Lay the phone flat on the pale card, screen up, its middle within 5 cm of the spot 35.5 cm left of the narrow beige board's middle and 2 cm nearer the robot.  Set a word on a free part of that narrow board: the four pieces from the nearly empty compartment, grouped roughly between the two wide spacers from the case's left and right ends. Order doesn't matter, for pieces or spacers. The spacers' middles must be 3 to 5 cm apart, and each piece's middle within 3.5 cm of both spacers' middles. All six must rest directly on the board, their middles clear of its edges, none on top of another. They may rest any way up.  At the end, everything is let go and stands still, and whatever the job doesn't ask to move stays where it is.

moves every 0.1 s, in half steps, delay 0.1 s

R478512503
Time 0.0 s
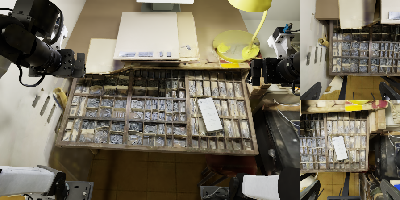C555 R582602340503589546600499495094 L441598346499588548600503498095

R456524504
R434534506
R429530511506504499500
R436522516510510499500
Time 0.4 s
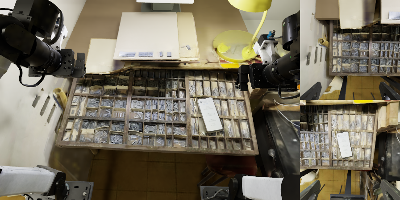C555 R574608339500591541600500500094 L441598346499588548600503498095

R438522522512512498460
R439524524512514498460
R435528525512514498462
R456516522512514500483
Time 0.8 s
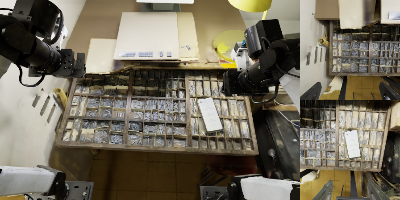C555 R560615340501591540600499501048 L441598346499588548600503498095

R457516524514514500491
R449520525512514500500
R432528523510510501500
R448522523508510501500
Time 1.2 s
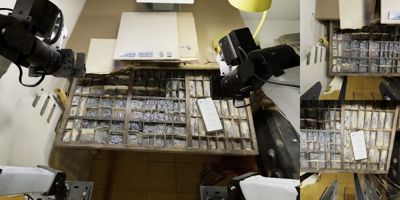C555 R552619341502591542600498500039 L441598346499588548600503498095

R451526526508512501500
R445528525510512501500
R431534525510510499500
R444526521508510501500
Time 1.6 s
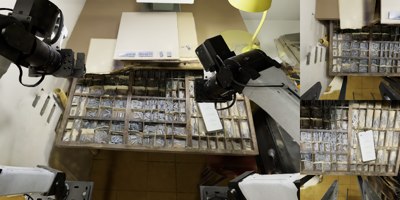C555 R542624342502591542600498500039 L441598346499588548600503498095

R447526525508512501500
R443526525510512501500
R431534525510510499500
R442528522508508501500
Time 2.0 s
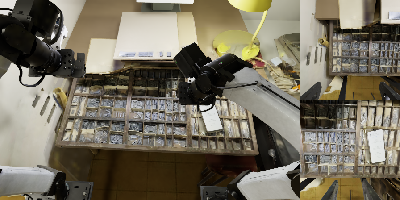C555 R532630343503590543600498499039 L441598346499588548600503498095

R445526523508508501500
R441526524510510503500
R428532523510508501500
R438522522510506501500
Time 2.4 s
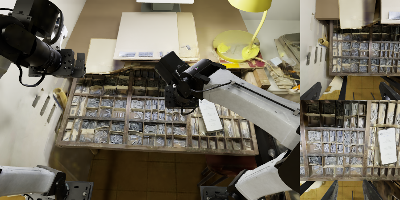C555 R522636344504591542600497498039 L441598346499588548600503498095

R437516526510508503500 L496514502
R431510531513508504500 L490526503
R417518531513508504500 L486536504500500502500
R435516525511506505500 L486520504
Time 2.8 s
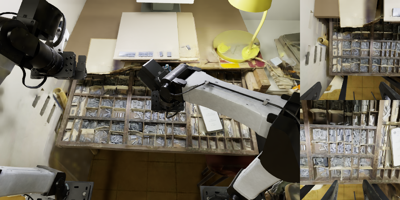C555 R512642345505591542600496498039 L440602347498589546600504498095

R437518524510506503500 L485524506508502501460
R433516525511508505500 L481536510510502503460
R417520527513506504500 L477554509508502503460
R432518521510506503500 L483536512508502501460
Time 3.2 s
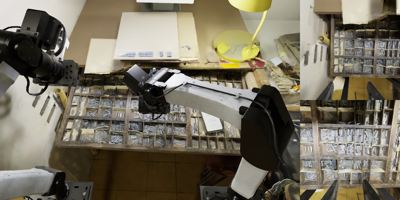C555 R502648346504591542600496497039 L437609347496589546600505499051

R436520522508506501500 L482536518510502501469
R435520528508506503500 L478544521512502502488
R423526530506506501500 L474564519510502503500
R442524520506504499500 L482542516510502503500
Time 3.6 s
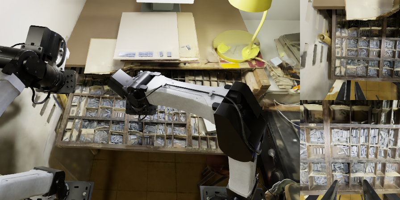C555 R491653348504590543600497497039 L433620347494589546600507499015

R446522523502504500500 L483538522512504502500
R451522526500504500500 L481542525514504502500
R440524536498504500500 L473562522512502502500
R459524523 L480542519510502503500
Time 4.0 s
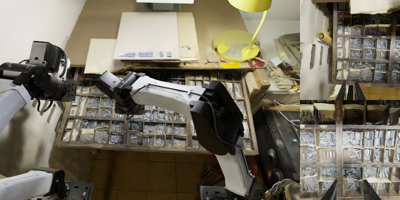C555 R480657353503590543600499496039 L429632348492588547600509500015

R468528516492502497500 L483538524512504502500
R472526514487500496500 L481540529514504502500
R459528523488500498500 L473564526512502502500
R472526514490500497500 L480544521510502503500
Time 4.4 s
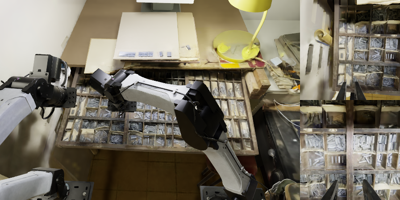C555 R473660357502592540600499497039 L425643350490587548599511500015

R485530508487500496500 L483544526510504503500
R491528507487500496500 L482546531513504504500
R482524516490500497500 L473568526511504505500
R487522512492500497500 L480550521508504503500
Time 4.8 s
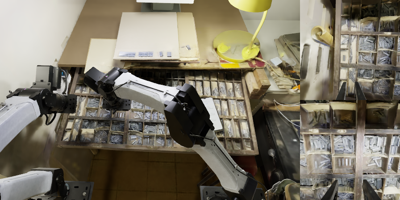C555 R469663359502593536600499497039 L422651351489586549599513500015

R497528504491500495500 L483536528510504503500
R500528500493500493500 L488526536512504500500
R498528502493500495500 L486534530510502501500
R497526504496500497500 L489536522506502501500
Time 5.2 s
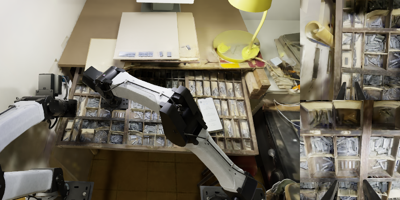C555 R467666360502594534600499497039 L419661353488586550599514500015

R502522502 L492518519508502501500
R502524504 L495510521508502501500
R501526506 L494508519508502499500
R501530506 L494514515
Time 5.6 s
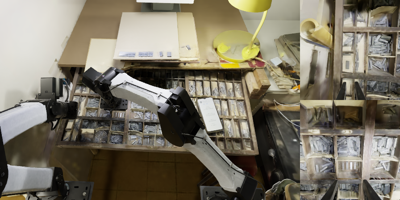C555 R467667360502594533600498497039 L418664355487585552599515500015

R501534506 L495518511
R499536506 L498516512
R501538504 L498516512
R501540504 L495514511
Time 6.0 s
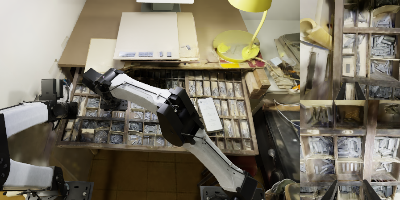C555 R466669361502594533600499497039 L418667356488584552599514500015

R502536504 L497510506
R502530504 L499506504
R502524504 L499502504
R504522503
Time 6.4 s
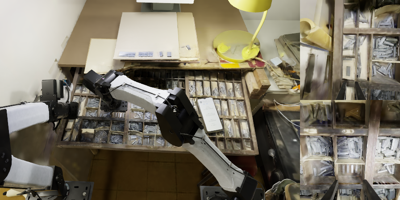C555 R466671361502594533600499497039 L417668357488584553599514500015

R504522501
R504522501
R504522501
R504522501
R504522501
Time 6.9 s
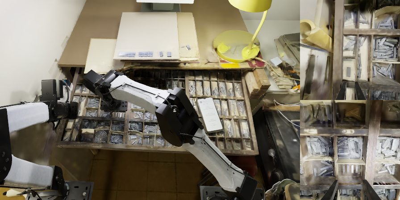C555 R466671361502594533600499497039 L417668357488584553599514500015

R504522501
R504522501
R504520501
R504516501
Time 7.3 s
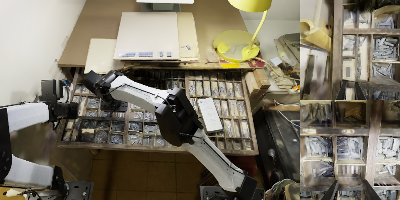C555 R466673361503594533600498497039 L417668357489584553599514499015

R502510502
R502506502
R502506502
R502506502
R502506502
R502506500
R502506500
R502506500
R502506500
R500506500
R502506500
R500504500
R500504500
R502504500
R502504500
R496510501
R490516499
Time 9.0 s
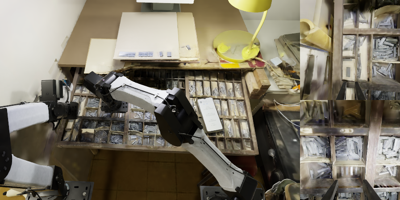C555 R466673361503595533600498497039 L417668357488584553599514499015

R488526502
R490528501
R494524503 L494510501
R494520503 L488520502
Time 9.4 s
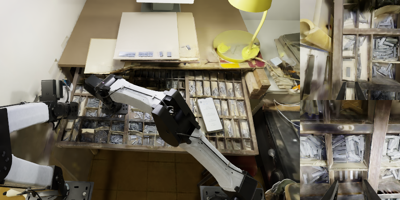C555 R466678361505595531600496497039 L417668357488584553599514500015

R502524500 L489528505
R504518499 L496524513
R502506502 L500512516
R506498501 L502506518506504501500
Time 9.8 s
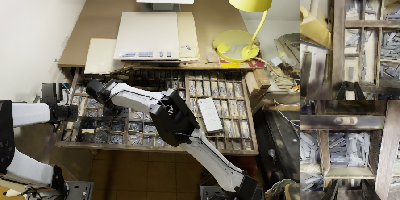C555 R466684361503595532600498497039 L415673357488585551599514500015

R508494501 L502504518506504501500
R512496498 L502508516
R512502498 L502510514
R512508498 L502510514
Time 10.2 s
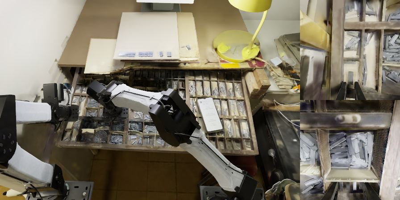C555 R465684361502595532600499497039 L415675358488585552599514500015

R512512498 L502508512
R512510498 L501504510
R512510498 L502504504
R512510498 L504504499
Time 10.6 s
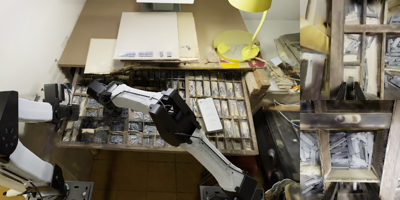C555 R465684361501595532600500497039 L415676360488584554599515500015

R512510498 L504504498
R512510498 L504504498
R512510498 L504504498
R512510498 L504504498
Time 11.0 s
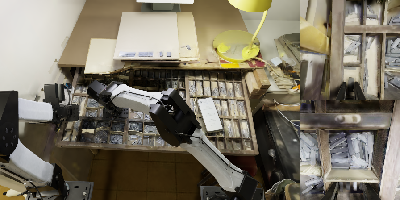C555 R465684361501595533600500497039 L415676360488583554599515500015

R512510498499500494500 L504504498
R512510498499500494500 L504504498
R512510498499500494500 L504504498
R512510498499500494500 L504504498
R512510498499500494500 L504504498
R512510498499500494500 L503504496
R512510498 L501504496
R512510498 L501504496
R512510498 L501504496
R512510498 L501504496
R508506499 L502502498
R506502499
R506502499499500494495 L502502498498500498495
R506500499499500494495 L502502498498500498495
R504500499499500494495 L500502498498500498495
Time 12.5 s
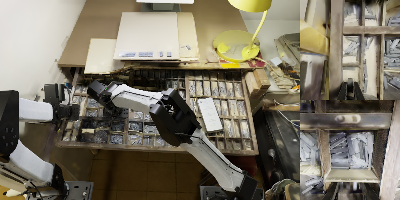C555 R465684361501595533600500497036 L415676361488583554599514499012

R504500501499500496495 L498502498498498500495
R504500501499500496495 L498502498498498500495
R504500501499500496495 L498502496496498501495
R504500501499500496495 L498500496496498501495
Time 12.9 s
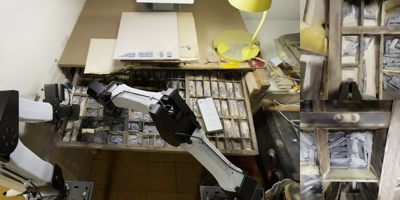C555 R466684361502595532600499497029 L415676361489583554599514499008

R502500502499500496495 L498500496496498501495
R502500502499500496495 L498502496496498501508
R502500502499500496495 L498502496
R502500502500500498495 L498502496
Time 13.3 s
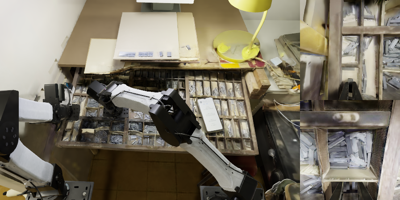C555 R466684361502595532600499497022 L415676361489583554599514499008

R502500502500500498495 L498500496
R502500502500500498495 L498500496
R502500502500500498495 L498502496
R502500502500500498495 L498502496
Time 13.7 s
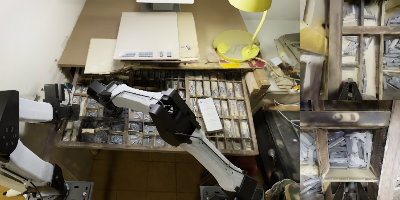C555 R466685361502595532600499497017 L415676361489583554599514499008

R502500502500500498495 L498500496
R502500502500500498508 L498500496
R502488502502500500500 L496488501502498502500
R502476502 L497476504506498501500
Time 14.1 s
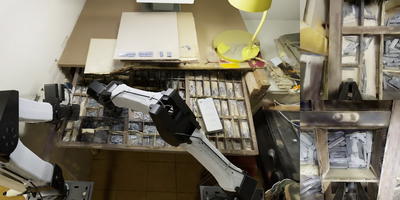C555 R466684361502595532600498497017 L415676361489583554599514499008

R500476502 L499478504
R500478502 L497478504
R499476504 L497478506506498501500
R494476503 L497478508506498501500
